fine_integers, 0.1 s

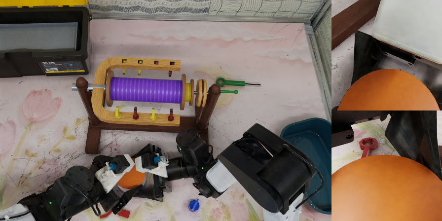R 199 32 18, -10 94 -32, 99 10 -2, 88. L 193 48 55, 49 -70 -52, -82 -57 -1, 78. Camera -3 -11 843, 43 -4 -90, -1 -100 4
19859,3185,1787,-13626,-14873,-9580,8780,19322,4752,5497,21310,-11142,12034,7793

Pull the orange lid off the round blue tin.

19943,3476,1966,-13555,-14852,-9653,8780,19320,4755,5500,21309,-11141,12035,3649
